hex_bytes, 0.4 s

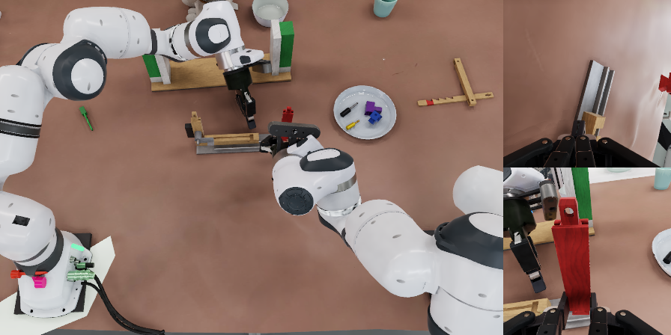R 77 1120 600, -1 61 79, 100 8 -5, 26. L -12 1200 684, 27 66 -70, 29 -75 -60, 0. Camera 1232, -1 91 41, 100 1 0

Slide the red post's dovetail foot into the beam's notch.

69C5E790E8368E1746FF4800800800800800800FFF
